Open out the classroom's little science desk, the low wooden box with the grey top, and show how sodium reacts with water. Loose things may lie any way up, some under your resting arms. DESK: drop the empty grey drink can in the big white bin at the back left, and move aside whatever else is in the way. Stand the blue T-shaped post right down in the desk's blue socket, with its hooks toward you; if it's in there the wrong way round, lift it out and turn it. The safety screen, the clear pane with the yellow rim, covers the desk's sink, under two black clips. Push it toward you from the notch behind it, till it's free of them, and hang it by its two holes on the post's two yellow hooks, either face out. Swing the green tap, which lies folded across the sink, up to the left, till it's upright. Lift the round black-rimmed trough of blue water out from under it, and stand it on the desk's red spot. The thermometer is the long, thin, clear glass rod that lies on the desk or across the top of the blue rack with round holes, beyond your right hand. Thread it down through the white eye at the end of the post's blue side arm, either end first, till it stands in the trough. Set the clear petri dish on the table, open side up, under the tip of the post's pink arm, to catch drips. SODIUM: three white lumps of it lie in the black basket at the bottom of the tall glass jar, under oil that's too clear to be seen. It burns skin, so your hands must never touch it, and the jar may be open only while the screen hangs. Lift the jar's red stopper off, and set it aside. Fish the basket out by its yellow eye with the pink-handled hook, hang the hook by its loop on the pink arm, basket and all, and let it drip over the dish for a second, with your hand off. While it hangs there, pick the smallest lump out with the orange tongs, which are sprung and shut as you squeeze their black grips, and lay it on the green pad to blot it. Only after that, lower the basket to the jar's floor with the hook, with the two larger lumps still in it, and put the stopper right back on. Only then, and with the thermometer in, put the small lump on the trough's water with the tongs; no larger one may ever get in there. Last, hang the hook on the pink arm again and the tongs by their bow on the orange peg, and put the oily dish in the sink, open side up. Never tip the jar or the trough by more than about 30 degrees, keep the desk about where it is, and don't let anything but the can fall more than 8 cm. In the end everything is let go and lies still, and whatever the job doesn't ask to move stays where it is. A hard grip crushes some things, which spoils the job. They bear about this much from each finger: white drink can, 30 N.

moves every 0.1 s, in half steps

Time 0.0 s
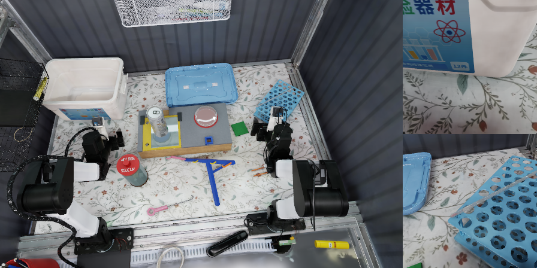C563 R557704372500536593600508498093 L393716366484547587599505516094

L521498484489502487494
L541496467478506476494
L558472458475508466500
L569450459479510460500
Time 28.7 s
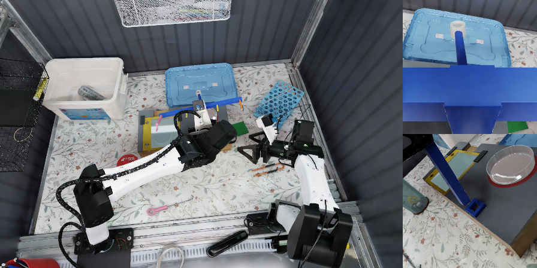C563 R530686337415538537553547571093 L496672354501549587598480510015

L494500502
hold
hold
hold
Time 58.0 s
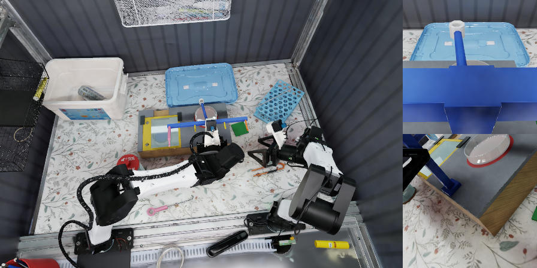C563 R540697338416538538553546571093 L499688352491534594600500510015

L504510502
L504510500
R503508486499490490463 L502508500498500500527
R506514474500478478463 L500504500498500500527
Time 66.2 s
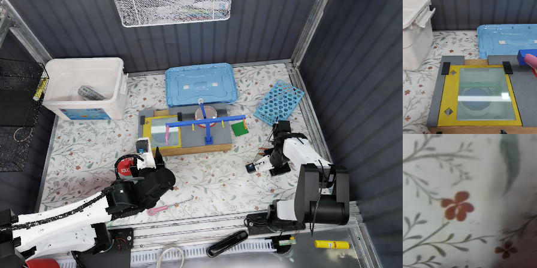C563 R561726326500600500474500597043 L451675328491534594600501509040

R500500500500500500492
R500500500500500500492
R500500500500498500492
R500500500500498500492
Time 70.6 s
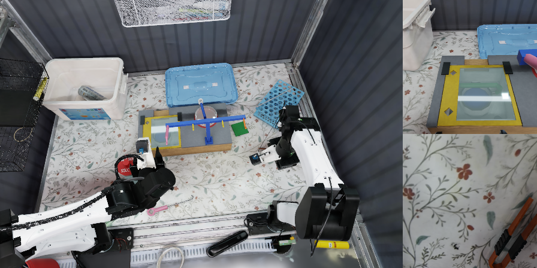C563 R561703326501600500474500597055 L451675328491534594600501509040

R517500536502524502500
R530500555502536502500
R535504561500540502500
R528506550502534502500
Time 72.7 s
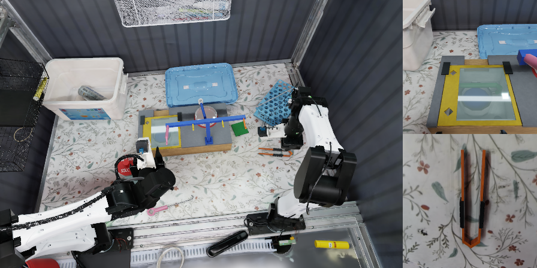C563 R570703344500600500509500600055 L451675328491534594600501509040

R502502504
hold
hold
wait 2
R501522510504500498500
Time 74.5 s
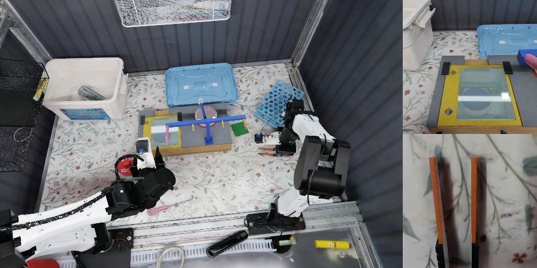C563 R571721346500600504510496599055 L451675328491534594600501509040

R497524484494500500500
R498526480492500499500
R498528478492500501500
R498524478492500499500
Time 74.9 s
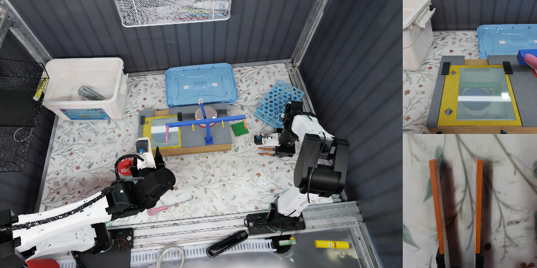C563 R571724346500600502510498599055 L451675328491534594600501509040

R497518482494500500500
R497514484
R497512484
R497512484
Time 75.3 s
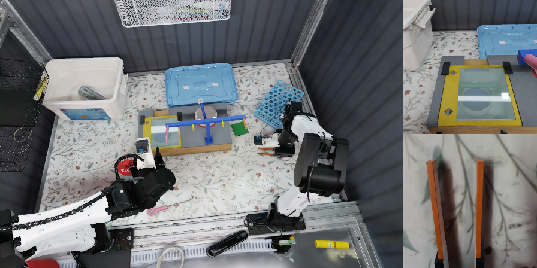C563 R571724346500600503510497599055 L451675328491534594600501509040

R497510484
R497510484
R499508486
R501504490
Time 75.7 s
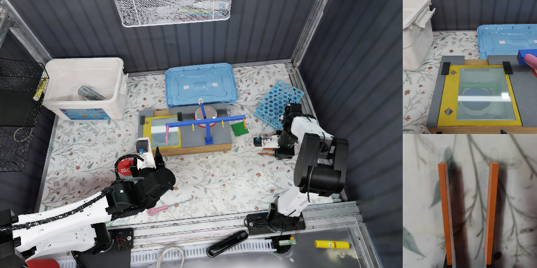C563 R570725344500600501510499599055 L451675328491534594600501509040

R500502496498500500495
R502500498498500500495
R502500498498500500492
R502500498498500500492
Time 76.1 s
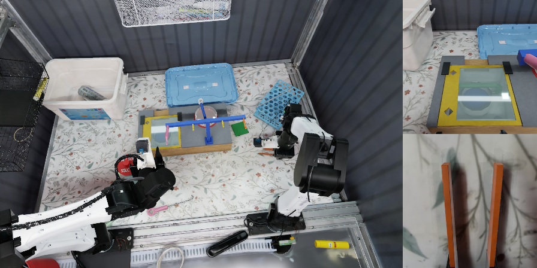C563 R570726344500600501510499599047 L451675328491534594600501509040

R500500498500500498492
R500498500500500498492
R502498500500500498492
R502498498500500500492
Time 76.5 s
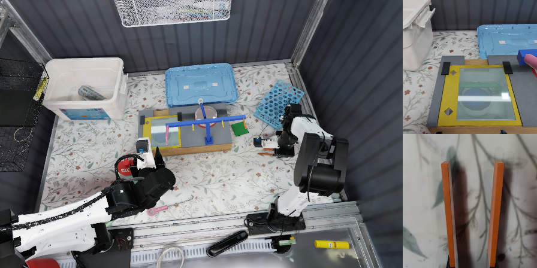C563 R571726344500600500511500599035 L451675328491534594600501509040

R502498500500500500492
R500498500500500500492
R500498500500500500492
R500498500500500500492
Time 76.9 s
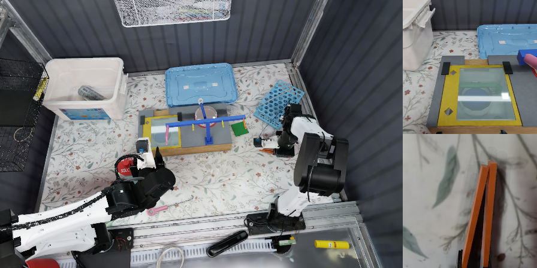C563 R571726344500600500511500599027 L451675328491534594600501509040

R500498500500500500492
R500498500500500500495
R500498500500500500495
R500498500500500500506
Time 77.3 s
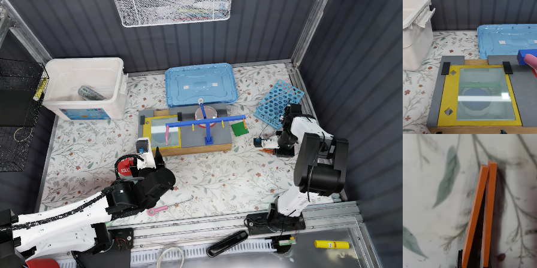C563 R571726344500600500511500599026 L451675328491534594600501509040

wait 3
R494474496502502500490
R489450493
R463444489518502501490
R441448491536502501490
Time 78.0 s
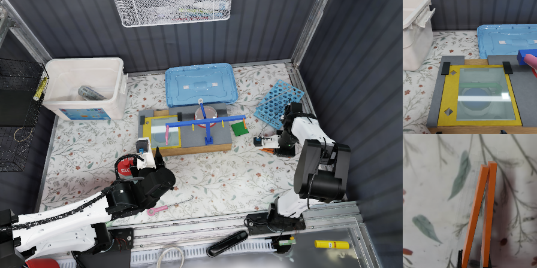C563 R568720342501600504511496599026 L451675328491534594600501509040

R443472489532500501490
R439490481528500502490
R439500483528502504490
R428502474532500503490
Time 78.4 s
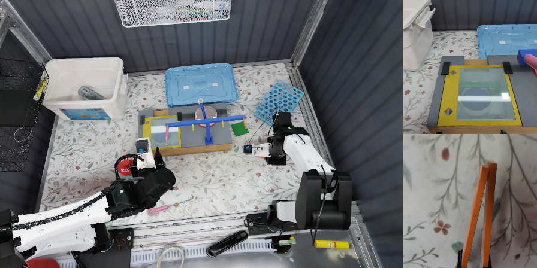C563 R558718334500599515508485599026 L451675328491534594600501509040

R451496490528502502490
R452494494524504502490
R446498492520504502490
R445502486518502501490
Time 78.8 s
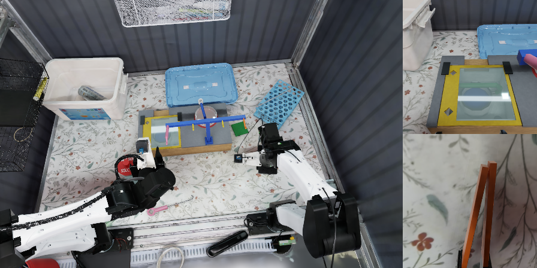C563 R549718329500597523504477597026 L451675328491534594600501509040

R439500483516502503490
R435500485512506503490
R445500490510506503490
R443502485502506504490
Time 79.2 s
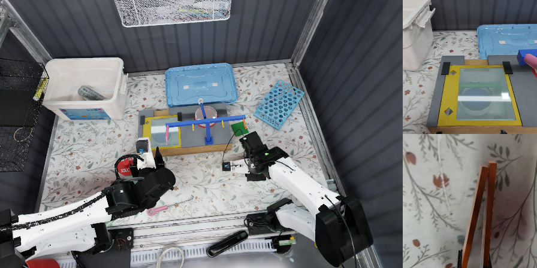C563 R538718324498597526500474597026 L451675328491534594600501509040

R439504481494506502490
R424506476490502501490
R411498481486500503490
R409492487484500505490
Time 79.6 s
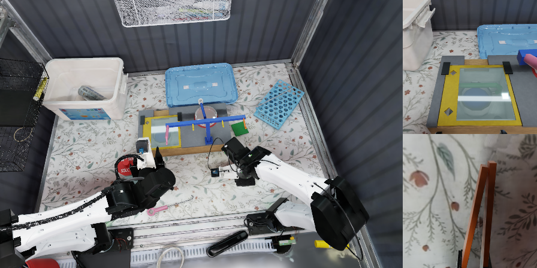C563 R530719319501598518496482598026 L451675328491534594600501509040

R405492486478500504490
R431496490483500507490
R429498488481498507490
R427498488481496507490
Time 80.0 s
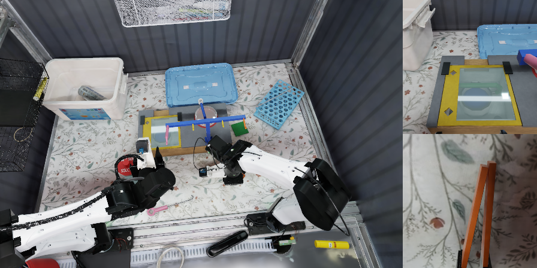C563 R518719317503600507493493600026 L451675328491534594600501509040

R429498490483496507490
R432504497489496509490
R442508499493498509490
R450508500495496510490
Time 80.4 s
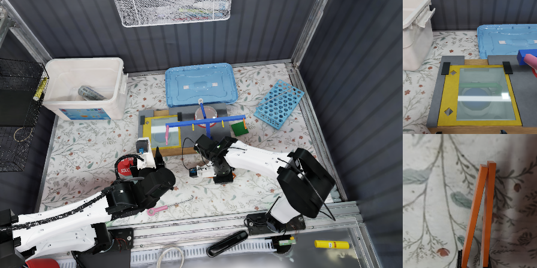C563 R510720317503600502491498600026 L451675328491534594600501509040

R458516503497498510490
R465518505499498510490
R467522507501498510490
R469522508501498510490
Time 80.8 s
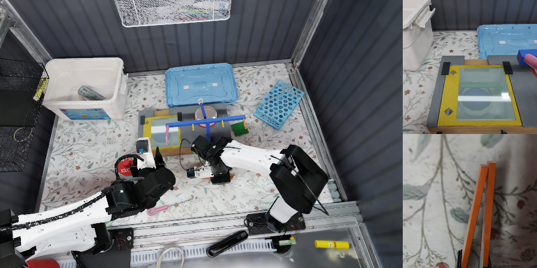C563 R509722317503600501490499600026 L451675328491534594600501509040

R476520504501498510490
R482522499499498508490
R489526493
R491528491496498504490
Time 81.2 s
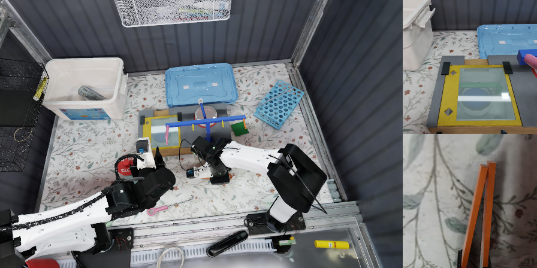C563 R508724317502600501490499600026 L451675328491534594600501509040

R491522493
R486516497
R484510497500498506490
R486510497500498506490
R486510497498498506490
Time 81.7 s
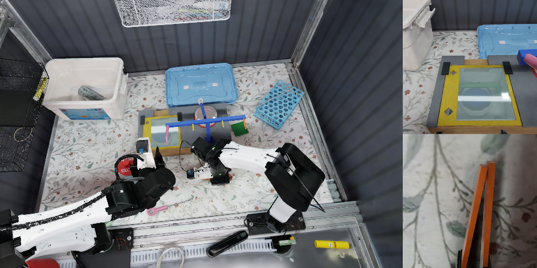C563 R508725317503600501490500600026 L451675328491534594600501509040

R486510497498500506490
R488510495
R492506495
R494504498500500502525
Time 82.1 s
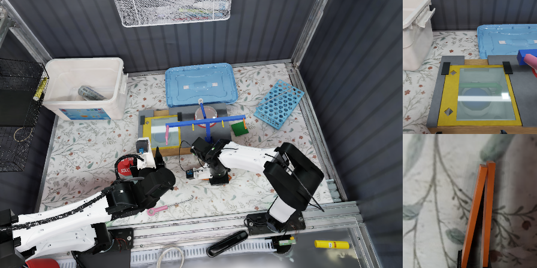C563 R507726317501600500490500599030 L451675328491534594600501509040

R494504498500500502525
R496502498500500502516
hold
hold
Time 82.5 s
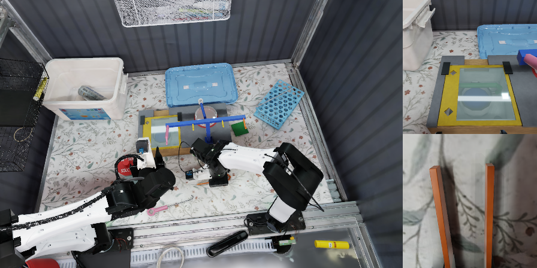C563 R507726316501600500490500599050 L451675328491534594600501509040

hold
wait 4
R510476495496500496500 L507504513496514504460
R519454486495500492500 L516510525489528507460
R508432495498500498500 L517516537485542511483
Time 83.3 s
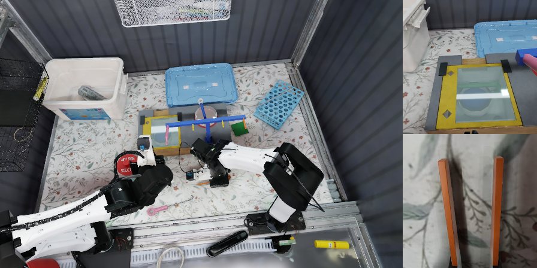C563 R508725315502600498490502599050 L451676330495537593600503504000

R493414509504500504500 L519518540485552513500
R489430513505498506500 L525520540483558513500
R498456506 L531518537485562513500
R508478499 L531518537485562511500
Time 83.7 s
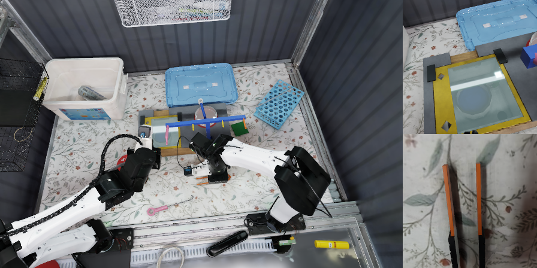C563 R506717317498600500490500600050 L450679338510547588598510484000

R508482499 L529518534485562511500
R506482502 L527518538485562511500
R504482502 L529514540485564509500
R502482506 L528504546485564507500
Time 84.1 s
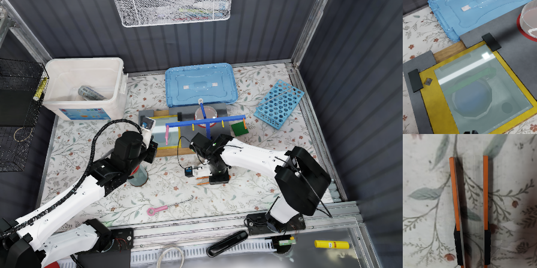C563 R507717316500600499490501600050 L449685345525559577591513461000

R497486508 L525502544485564507500
R500492506 L521506542485562509500
R502498504 L517512537483562511500
L515512537481562511500
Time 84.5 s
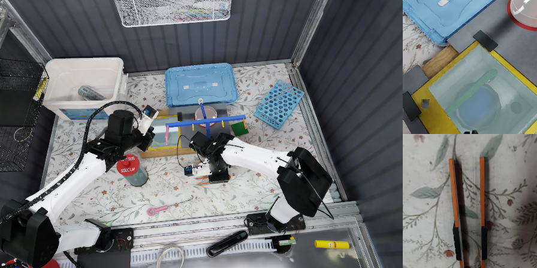C563 R506715316499600499490501599050 L448688354537569563579513440000

L511512537481560509500
L507514533479560508500
L506518527477560508500
L504518524477560508500
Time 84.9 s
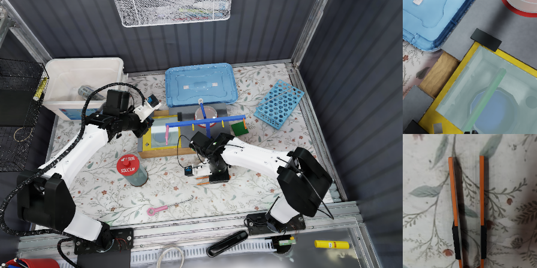C563 R506715316500600500489500599050 L446691364544577545561511421000

L502518522475558508500
L501518518473556508500
L501518518471552506500
L501516512474548504500
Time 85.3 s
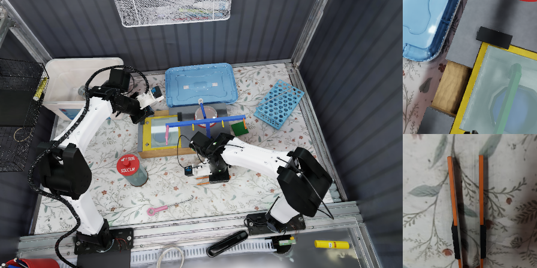C563 R506715316500600500489500599050 L445693374547584527540507409000

L500516506474542502500
L501512488478532500500
L503506486482522497500
L505502486486514495500
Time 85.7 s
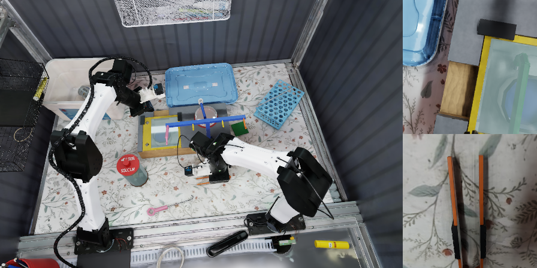C563 R506715316500600500489500599050 L444695378546588515527502404000

L508498499491510491500
L508502503493506491500
L508504503493504491500
L508502503493504491500
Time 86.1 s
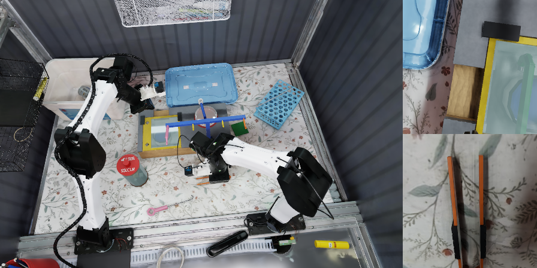C563 R506715316500600500489500599050 L444694380546588514525503403000

L508500505495504492500
L506500504495504492500
L506502498495504492500
L504504494493502491500
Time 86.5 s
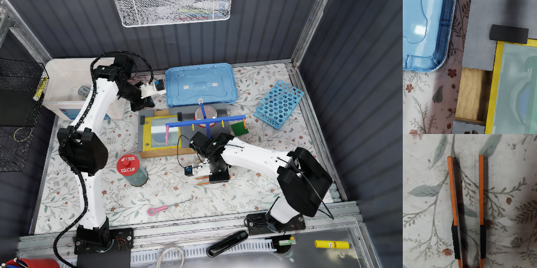C563 R506715316500600500489500599050 L444694382546588515524504403000

L507504491493502491500
L507504491493502491500
L507502491493502489500
L507504491493502489500
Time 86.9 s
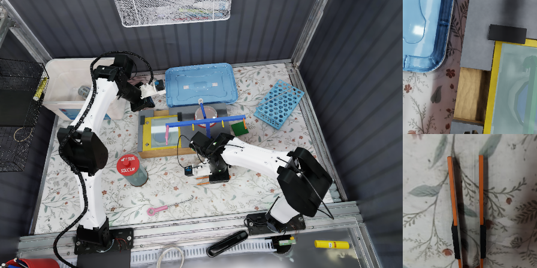C563 R506715316500600500489500599050 L444694382547587514524502403000

L505502492495502492500
L504502494496502494500
L504502496
L504502496
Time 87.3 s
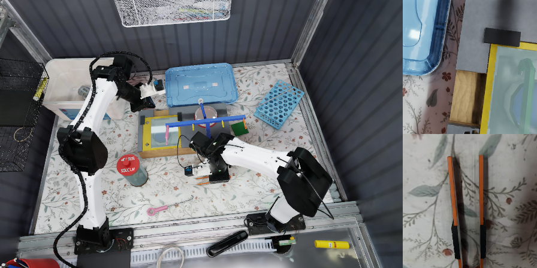C563 R506715316500600500489500599050 L445694381550586512523500403000

L502502498
hold
hold
hold
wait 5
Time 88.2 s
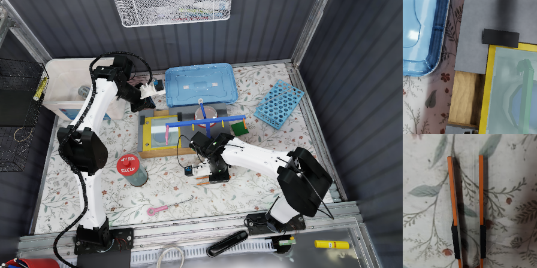C563 R506715316500600500489500599050 L445694381550586511523500403000

hold
hold
hold
R483498511514500505482 L507516513504498500500
R468494520527498510482 L516534525508496501500
